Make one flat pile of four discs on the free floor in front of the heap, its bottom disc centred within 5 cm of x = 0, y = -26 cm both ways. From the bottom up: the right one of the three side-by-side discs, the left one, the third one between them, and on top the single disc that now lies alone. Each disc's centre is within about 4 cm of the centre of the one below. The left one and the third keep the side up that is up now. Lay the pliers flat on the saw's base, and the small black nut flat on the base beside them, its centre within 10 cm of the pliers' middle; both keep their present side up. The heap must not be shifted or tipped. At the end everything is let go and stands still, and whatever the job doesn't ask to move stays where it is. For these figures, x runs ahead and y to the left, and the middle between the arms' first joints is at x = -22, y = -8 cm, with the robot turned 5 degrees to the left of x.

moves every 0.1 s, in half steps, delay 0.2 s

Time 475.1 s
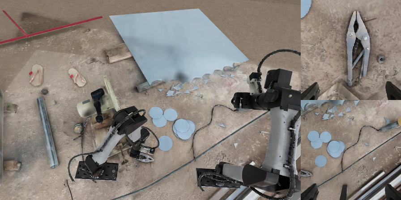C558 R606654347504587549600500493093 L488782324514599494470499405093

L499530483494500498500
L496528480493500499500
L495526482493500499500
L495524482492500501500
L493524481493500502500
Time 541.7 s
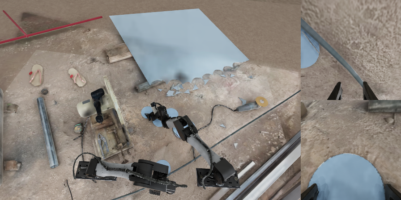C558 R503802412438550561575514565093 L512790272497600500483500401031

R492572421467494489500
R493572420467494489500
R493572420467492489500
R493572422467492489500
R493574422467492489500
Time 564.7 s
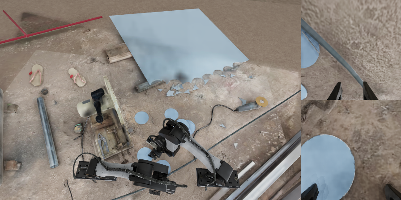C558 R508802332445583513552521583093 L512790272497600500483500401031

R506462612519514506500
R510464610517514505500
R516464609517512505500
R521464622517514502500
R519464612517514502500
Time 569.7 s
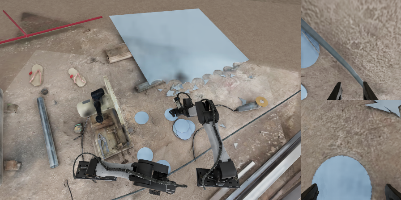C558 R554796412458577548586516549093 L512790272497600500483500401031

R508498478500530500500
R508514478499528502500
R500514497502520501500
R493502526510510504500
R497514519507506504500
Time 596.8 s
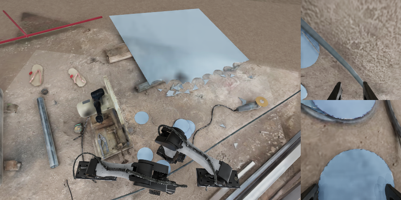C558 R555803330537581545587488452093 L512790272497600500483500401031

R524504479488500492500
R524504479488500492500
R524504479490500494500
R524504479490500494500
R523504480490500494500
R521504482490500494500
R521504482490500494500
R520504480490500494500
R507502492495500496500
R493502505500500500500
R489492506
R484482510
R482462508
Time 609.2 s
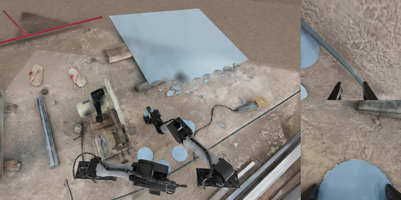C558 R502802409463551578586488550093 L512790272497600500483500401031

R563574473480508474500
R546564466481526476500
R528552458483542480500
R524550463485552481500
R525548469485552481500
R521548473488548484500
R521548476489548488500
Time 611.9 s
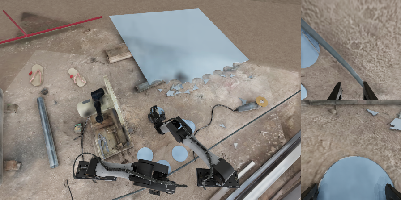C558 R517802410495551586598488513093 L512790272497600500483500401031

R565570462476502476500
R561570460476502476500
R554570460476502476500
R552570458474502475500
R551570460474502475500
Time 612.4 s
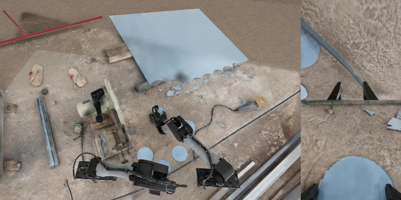C558 R520802410495551586598488513093 L512790272497600500483500401031

R552570458474502475500
R552570458474502475500
R552570458474502475500
R529552467480514480500
R505534476486526485500
R520546467482524481500
R541564456479516479500
R555568452480510483500
R561568455480506483500
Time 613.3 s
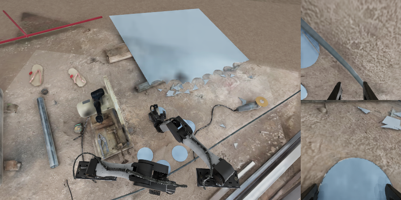C558 R520802411504553585599484505093 L512790272497600500483500401031

R566564454480504483500
R575564457479504482500
R581562459477504480500
R580562461477502480500
R580562461477502480500
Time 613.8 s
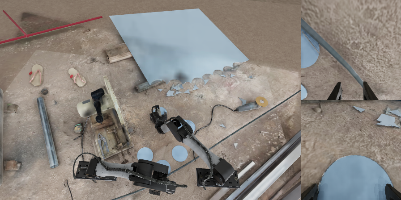C558 R523802410505552585599486503093 L512790272497600500483500401031

R580562461476500482500
R567560460476500482500
R564560460477500480500
R558560461477500480500
R560562459476502479500
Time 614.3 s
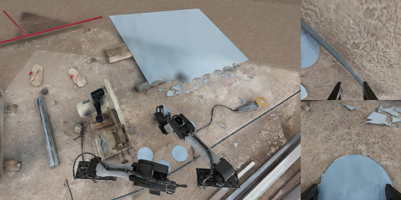C558 R530802410505552585599487502093 L512790272497600500483500401031

R557560459476502479500
R558560461475502480500
R562560459475502480500
R562562459475502480500
R557562459475502480500
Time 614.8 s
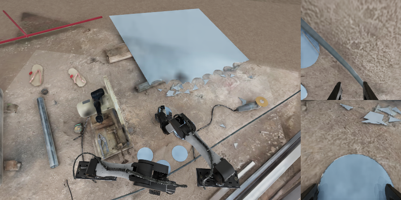C558 R533802410505552585599487502093 L512790272497600500483500401031

R550562458476502479500
R547560459476502479500
R547560459476502479500
R547562459476502479500
R544562459476502479500
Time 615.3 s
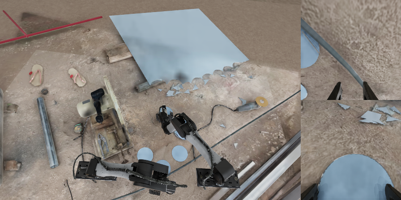C558 R535802410505552585599487502093 L512790272497600500483500401031

R544560459476502479500
R544560459476502479500
R544562459475502480500
R518532479488500489500
R493502499500500500500
R487494499
R484486497
R484466497
R486446498
R483456514493488499500
R477464536489476504500
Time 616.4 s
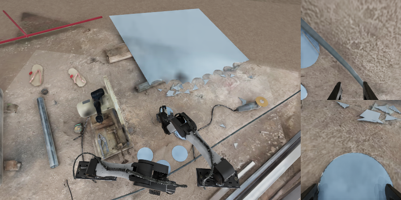C558 R536802408506554584599486502093 L512790272497600500483500401031

R472472550488464508500
R478476555487458512500
R478480553485452514500
R473480543485448514500
R473480534485446514500
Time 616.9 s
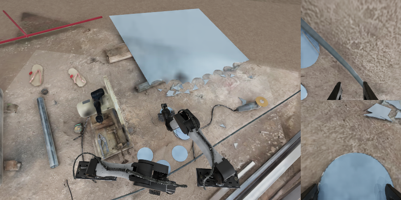C558 R537802411495563577598487517093 L512790272497600500483500401031

R475480529488444514500
R480476523490444515500
R484474521493444518500
R486470517496444520500
R484466512497444521500
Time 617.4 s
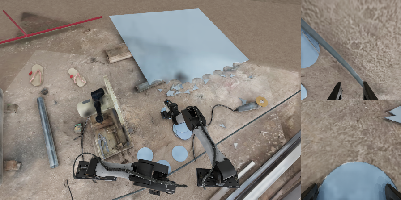C558 R538803415469570564589499545093 L512790272497600500483500401031

R482464505502444525500
R478466494502442528500
R479468487505444531500
R485472481506444529500
R487478473506450529500
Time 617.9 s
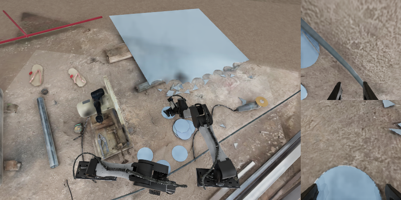C558 R542799418445567551574510567093 L512790272497600500483500401031

R485480471506456527500
R480484474506466521500
R473486482504476517500
R474490488505482512500
R475490492504488511500
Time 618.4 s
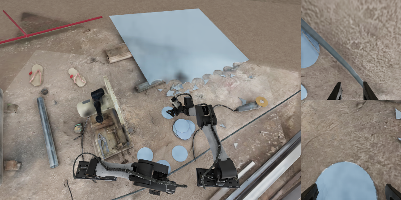C558 R544796416428558539557516581093 L512790272497600500483500401031

R477492496503490508500
R479492497503492508500
R483494498503492505500
R489496498502496504500
R491496498
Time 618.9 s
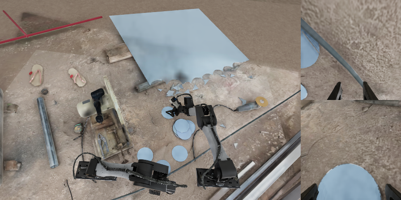C558 R543795416425555536553517583093 L512790272497600500483500401031

R493498499
R494498500
hold
hold
hold
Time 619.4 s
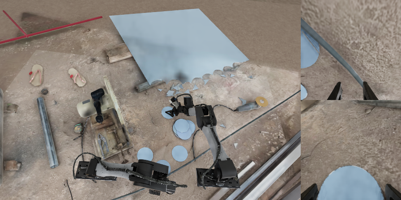C558 R542795415423554535551518584093 L512790272497600500483500401031

hold
hold
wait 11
R482504479493502496500 L494500479500508500500
R462508456485504492500 L489500458500514500500
R463502463487502494500 L490500462500514500500
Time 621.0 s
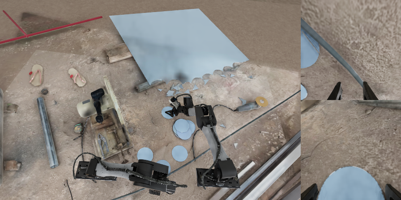C558 R541795415423554535551518584093 L512790272497600500483500401031

R450476478494504495500 L487500460500516500500
R446470477492506493500 L486500461500514500500
R447474467492508491500 L486500458500516500500
R444474461494510489500 L486500456500516500500
R446476458495510488500 L484500457500516500500
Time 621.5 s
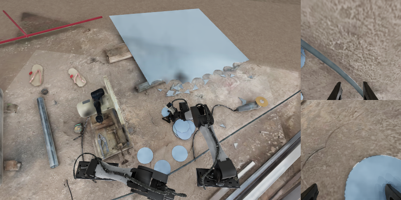C558 R534800402427562530554525581093 L510790264497600501473500404031

R447476457495512488500 L488500463500514500500
R450478457496512486500 L493500478500508500500
R452478455498514487500 L496500489
R453474456501514487500
R455472458504514490500
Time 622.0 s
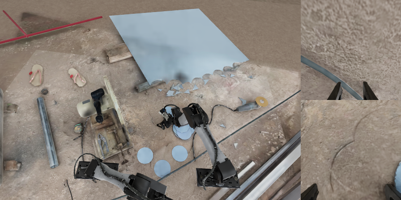C558 R524801386435571527559525577093 L508790256498600501463500407031

R456472459504516490500
R458472460505516491500
R458470460507516492500
R457470458507516495500
R458468460508516497500
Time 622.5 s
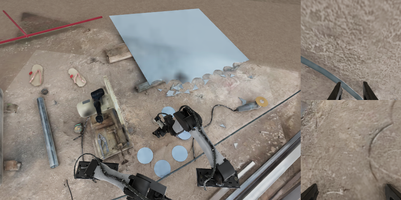C558 R517802370443578527564522573093 L508790256498600501463500407031

R459466459510516498500
R459464459510516501500
R458464460511516502500
R455460463513514503500
R454456462514514505500
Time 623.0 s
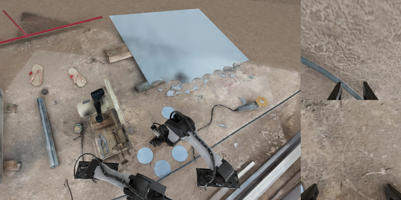C558 R512802352451582528569518570093 L508790256498600501463500407031

R453454459515512508500
R454454462515512510500
R455454469514512512500
R459456477514512512500
R460456489514512512500
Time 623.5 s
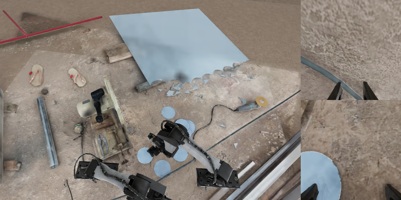C558 R508801336453583530571515569093 L508790256498600501463500407031

R465458507514510512500
R468460509511508512500
R471462509511508512500
R470464503509506511500
R467464501511504509500
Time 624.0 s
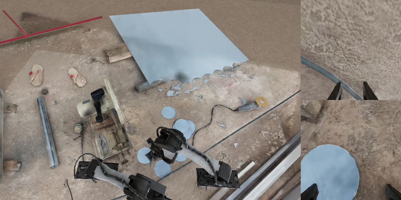C558 R506799330453582534573514567093 L508790256498600501463500407031

R468466504511504509500
R469466505509504511500
R471466506509504511500
R471466506509504511500
R472468510509504508500
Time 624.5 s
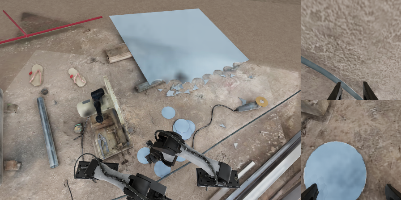C558 R504799326452581535573514567093 L508790256498600501463500407031

R473468516509504508500
R476470519509504508500
R476470519508502509500
R476470519506502508500
R476472519506502508500
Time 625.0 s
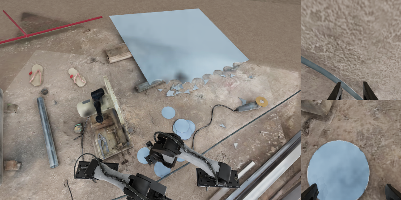C558 R504798325452580536573514567093 L508790256498600501463500407031

R477474517508502507500
R487484512505502504500
R495494506
hold
hold
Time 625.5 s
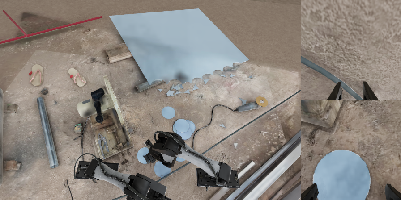C558 R501795327450577539573514566093 L508790256498600501463500407031

hold
R495500503500488500500
R489500506500478500500
R485500505500468500500
R486502507498462499500
R491518498498468499500
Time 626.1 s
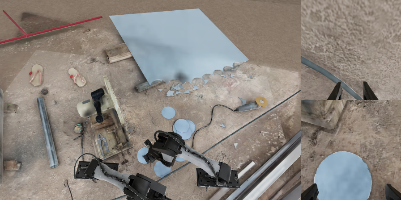C558 R500794327448577537570515569093 L508790256498600501463500407031

R495536490497476497500
R500546484497484497500
R516560479495488493500
R529564473494492489500
R530558475494494492500
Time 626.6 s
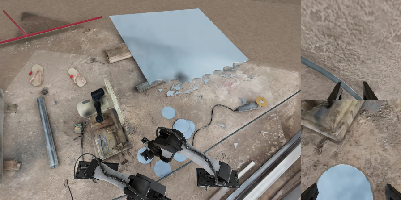C558 R494794331441574533562515577093 L508790256498600501463500407031

R523546480495494493500
R520542483495494493500
R524540479494494492500
R531542474492494491500
R535544466489494488500
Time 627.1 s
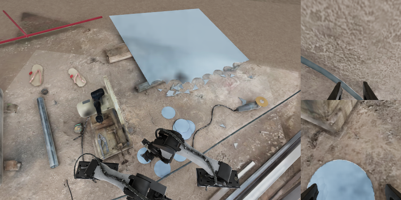C558 R495799331442575532561515578093 L508790256498600501463500407031

R534546461488494489500
R528542456488494489500
R522538450487494491500
R513536445487494491500
R512536444487494491500
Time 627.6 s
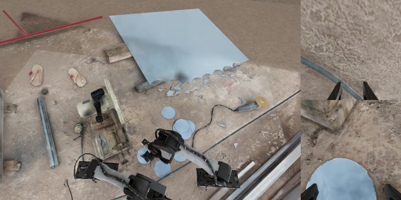C558 R495800329442576530561515578093 L508790256498600501463500407031

R511536448488496492500
R510534453491498492500
R515532465491498492500
R518534468492500491500
R522534472494500489500
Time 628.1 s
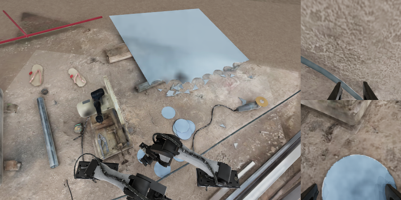C558 R492800323441576526558518580093 L508790256498600501463500407031

R519532469495500490500
R519532472495498490500
R521532473495498490500
R520532475494500492500
R520532475495500490500
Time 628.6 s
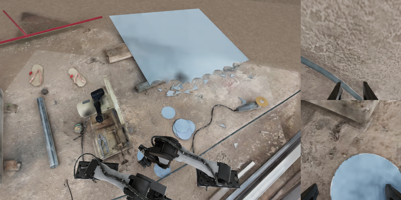C558 R490801320441576526557518580093 L508790256498600501463500407031

R521532476495500490500
R526532480495500490500
R529532485495500490500
R530534487495500490500
R529532485495500490500
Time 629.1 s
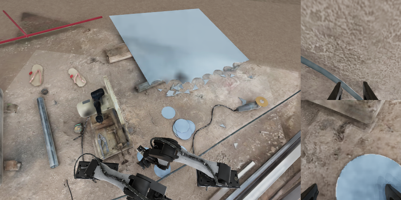C558 R489801318440576526557518580093 L508790256498600501463500407031

R529532485495500490500
R527530487495500490500
R521522489495498493500
R519520490495498493500
R519520490495498493500
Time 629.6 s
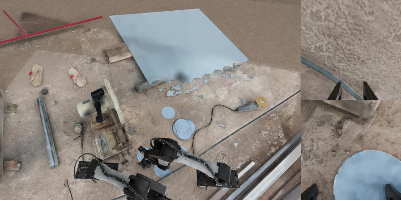C558 R490802318441577526558518580093 L508790256498600501463500407031

R513510498498500496500
R506502505500500500500
R509492511
R512482513
R514462512
R509442514
R506442527502504501500
R493446539506506508500
R494458543508508509500
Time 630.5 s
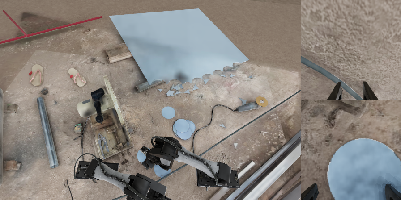C558 R496801317445580525560516578093 L508790256498600501463500407031

R501468538508508507500
R498468536508508507500
R491466535509508508500
R491464535508508509500
R490464536508508509500
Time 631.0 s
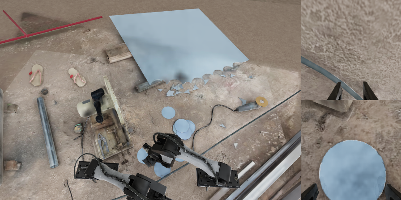C558 R499799321448580528564515575093 L508790256498600501463500407031

R490464536508508509500
R487464536509508511500
R482464530509506511500
R480464525508504509500
R477464523506502511500
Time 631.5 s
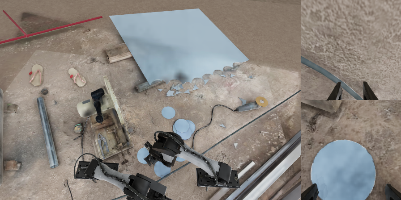C558 R502799324450581531567514573093 L508790256498600501463500407031

R479466521506502511500
R479466521506502511500
R476466521506502511500
R477468520505502510500
R480474514505500507500
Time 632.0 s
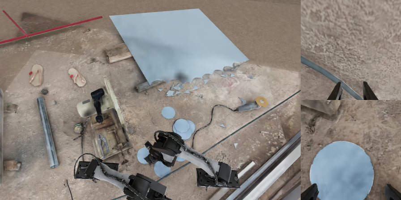C558 R502798325449580532567514573093 L508790256498600501463500407031

R491486508
hold
R505506497
R505506497
R504506498
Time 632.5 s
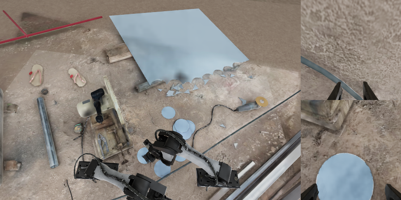C558 R499794327446577534567515572093 L508790256498600501463500407031

R504504498
R504504498
R504504498
R504504498
R504504498
R504504498
R504504498
R503504497
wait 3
R499502504500490500500
R496502507500480500500
R496516507499482502500
R493532502499486502500
R491540492499488502500
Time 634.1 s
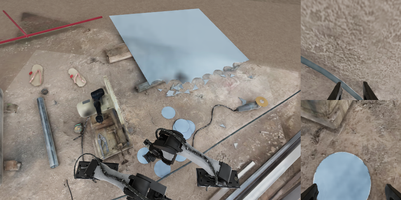C558 R500794329446577533565514575093 L508790256498600501463500407031

R500548484497492500500
R503540484497494500500
R498530487497496503500
R492520491499496504500
R491516492499496504500
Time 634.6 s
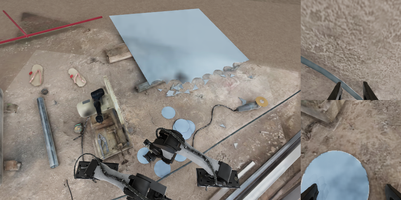C558 R500801329446578531563513577093 L508790256498600501463500407031

R496516489496496502500
R503518484494496500500
R507520477493496499500
R505520470491496498500
R501518466490496499500
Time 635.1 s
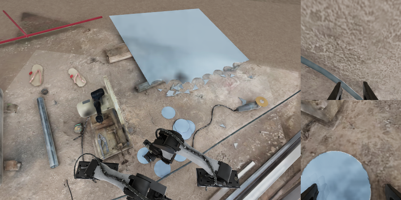C558 R499802330445578531563513577093 L508790256498600501463500407031

R492514461489496501500
R486514456489496501500
R483514453490496502500
R481514454492498501500
R483514456492498501500
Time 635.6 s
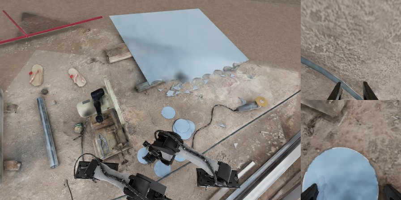C558 R498803326445578529561514578093 L508790256498600501463500407031

R491514465493500499500
R492514469493500499500
R494514471493500499500
R491514468493500499500
R492514469492498501500
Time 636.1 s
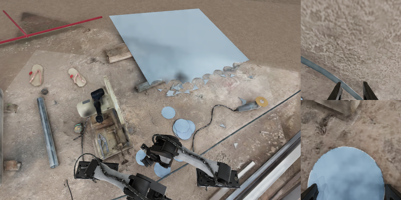C558 R495803322444578528560514579093 L508790256498600501463500407031

R492514469492498501500
R494512471492498501500
R491512468493498499500
R494514471493498499500
R495514475493498499500
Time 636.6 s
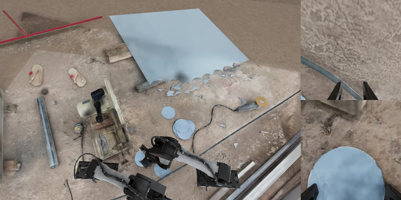C558 R493803320444578528560514579093 L508790256498600501463500407031

R499512480492500501500
R500512482492500501500
R500514482492500501500
R500512482493500499500
R502512483493498499500
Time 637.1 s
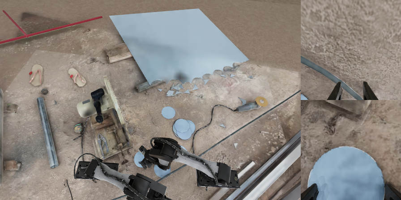C558 R492803319444578528560514579093 L508790256498600501463500407031

R505514483493498499500
R508514485494498498500
R509514487494498498500
R509514487494498498500
R508508497497498497500
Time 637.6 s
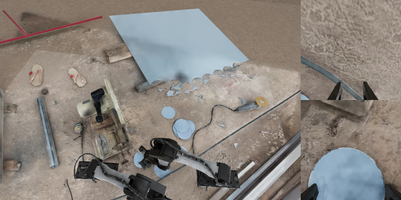C558 R491803318443577528560516578093 L508790256498600501463500407031

R508502507501500498500
R509492511
R514482515
R515462516
R512442516
R513446549503506497500
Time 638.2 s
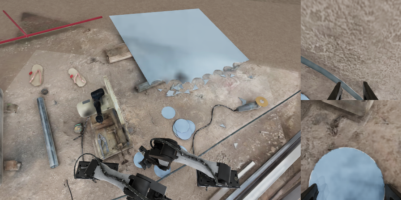C558 R492803318443578527560517578093 L508790256498600501463500407031

R506452585507512501500
R506462612510516501500
R505468589510512501500
R506470585511510499500
R506468587511510499500
